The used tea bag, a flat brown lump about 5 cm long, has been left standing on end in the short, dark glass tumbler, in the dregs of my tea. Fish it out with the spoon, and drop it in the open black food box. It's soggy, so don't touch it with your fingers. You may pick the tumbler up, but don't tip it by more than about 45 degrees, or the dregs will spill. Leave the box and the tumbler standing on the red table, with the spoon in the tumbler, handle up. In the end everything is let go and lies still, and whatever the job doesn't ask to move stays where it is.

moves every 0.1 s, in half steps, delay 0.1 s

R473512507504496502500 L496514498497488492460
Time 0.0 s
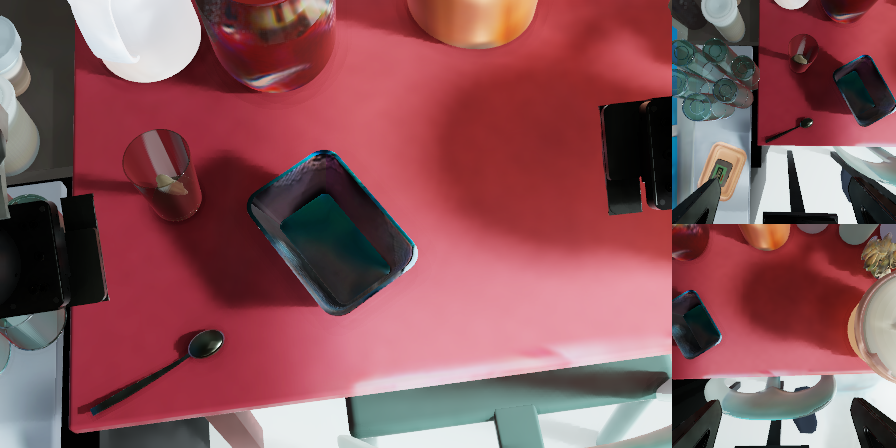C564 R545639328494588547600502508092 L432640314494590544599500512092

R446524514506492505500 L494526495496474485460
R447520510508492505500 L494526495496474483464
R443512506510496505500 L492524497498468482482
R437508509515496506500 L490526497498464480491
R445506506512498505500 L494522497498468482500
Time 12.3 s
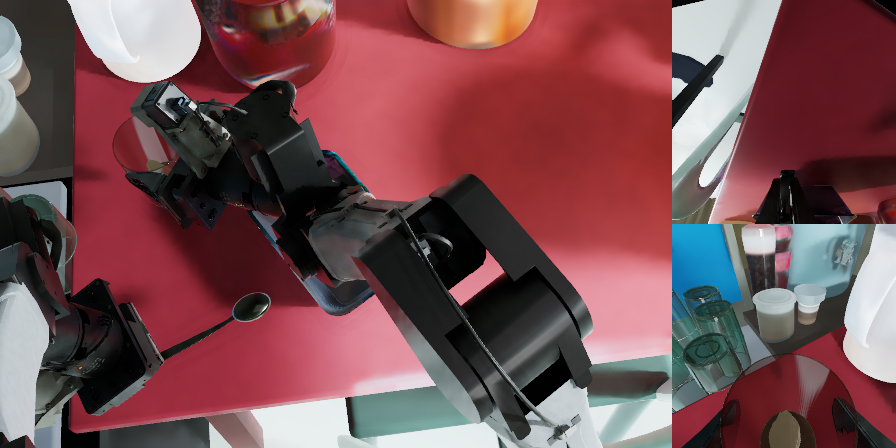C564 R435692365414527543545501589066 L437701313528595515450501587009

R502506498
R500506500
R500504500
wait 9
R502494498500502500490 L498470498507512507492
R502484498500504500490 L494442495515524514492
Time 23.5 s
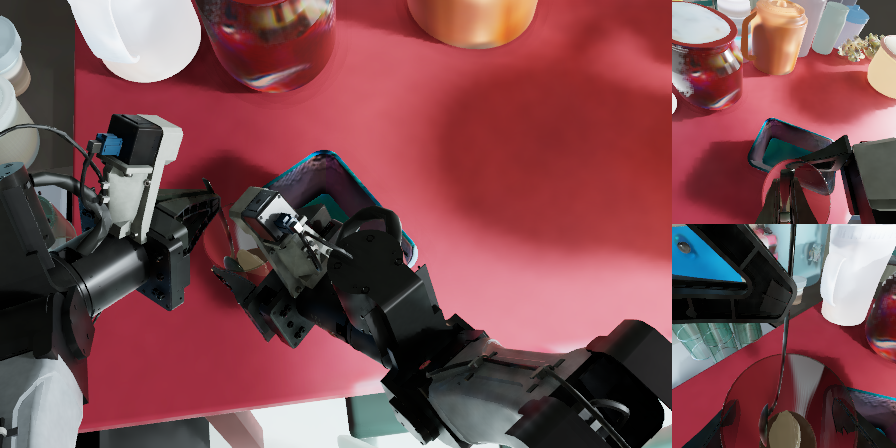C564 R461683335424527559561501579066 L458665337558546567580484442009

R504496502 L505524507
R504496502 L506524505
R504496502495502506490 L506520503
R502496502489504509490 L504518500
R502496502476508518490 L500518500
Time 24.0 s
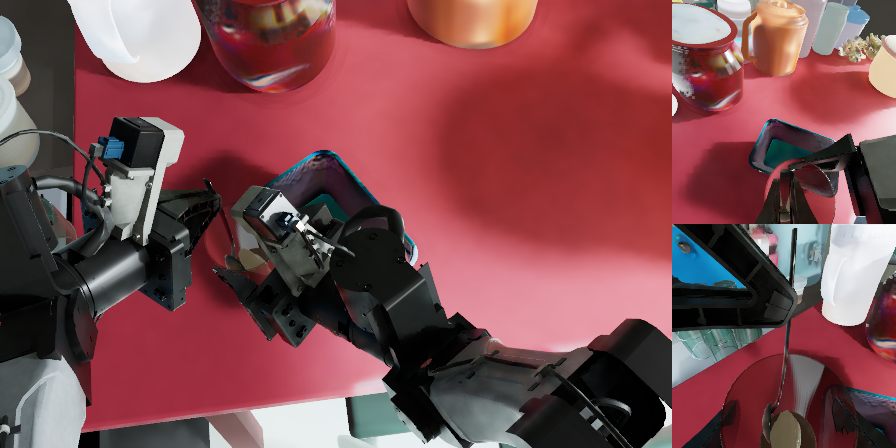C564 R461683335423527558561502579066 L458666337558545568580484442009

R502496502467512527490 L500516500
R500492502460514534490 L502518498
R500490502456516537490 L500518498
R500490502456516539490 L500520498
R500490502454516539490 L500522498
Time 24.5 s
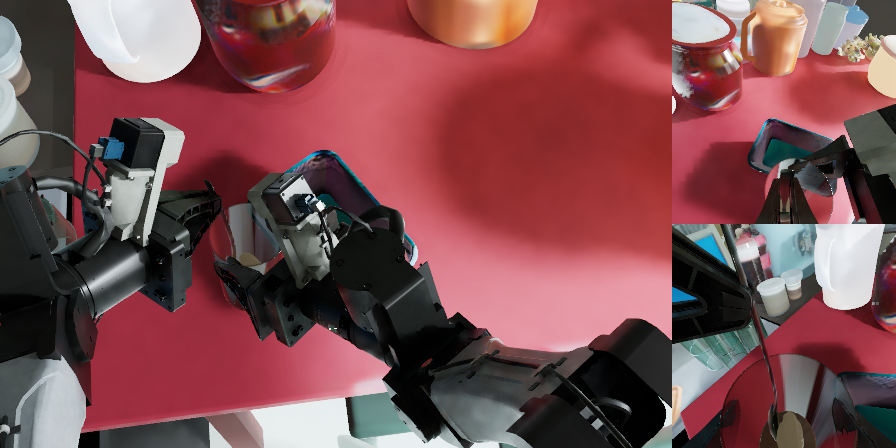C564 R462684335424529558564525572066 L458666337559545567580484442009

R500490502458516538490 L500522498
R500490502460514536490 L500520500
R500490502471510527490 L500518500
R500490502482508518490 L500516502
R498490500491504511490 L500516502
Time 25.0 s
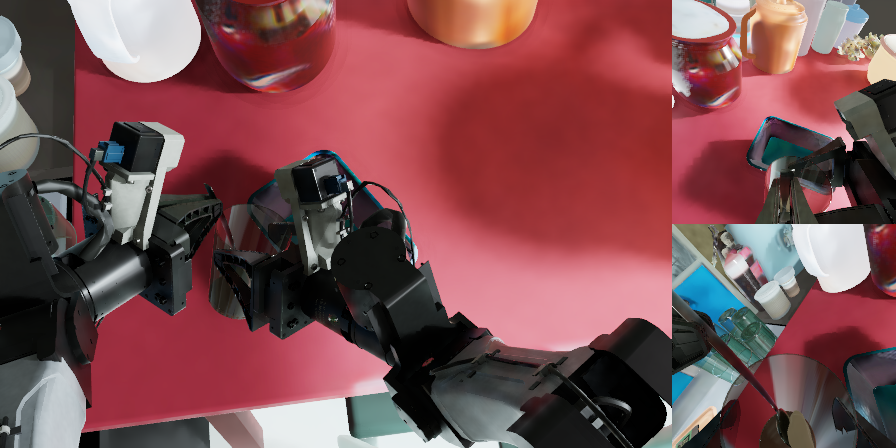C564 R462685335424529558564550559066 L458667337559545567580483442009

R498490500493504509490 L500516502
R498488502495502510490 L498512502
R496486502495502510490 L498510502
R496488502497502508490 L498508502
R496488502499502506490 L498506502
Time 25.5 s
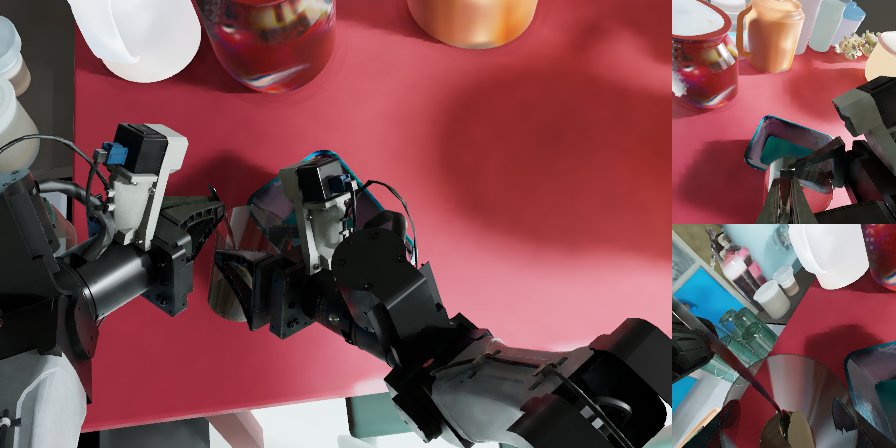C564 R462685335424529558563553556066 L458668337560545566578483440009

R498488502 L496506502
R498488502 L496506502
R498488502 L496504502
R498488502 L498504500
R498494502
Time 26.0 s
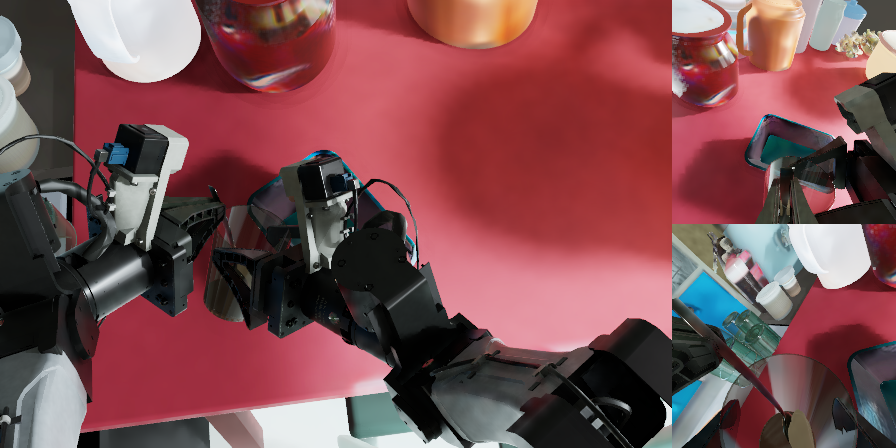C564 R462684334423528558562556555066 L458669337560546566578483441009

R500494502
R500494502
R500494502
R500494502
R502494504
R502494504
R500494502
R500494502
R502494502
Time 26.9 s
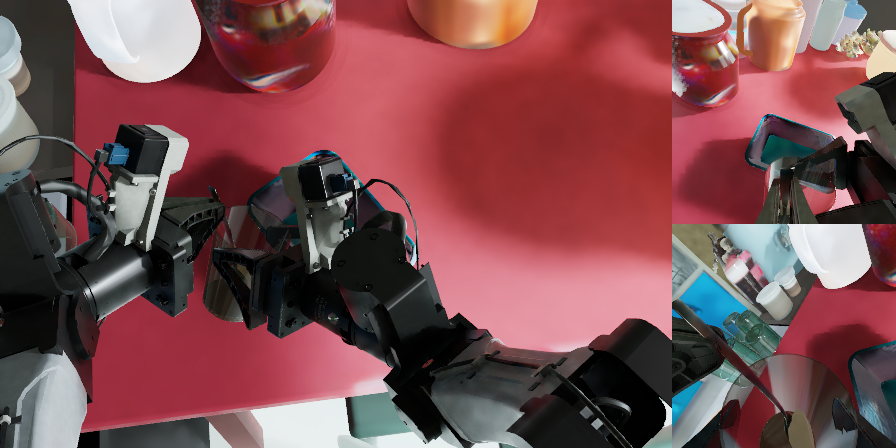C564 R461684334423528558562556555066 L458669337560546566579483441009

R502494502
R500496502
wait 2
L502498504
L505494509
L509486513
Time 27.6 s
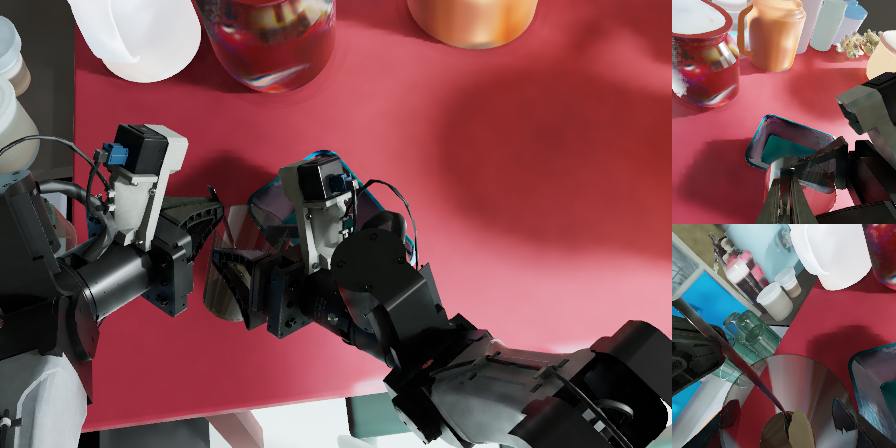C564 R461684334423528558562555556066 L458669337559546566579483441009

L512478517
R498496502 L518468524
R498496500 L519458528
R496496498 L521450532
R494500495 L525446533506504497492
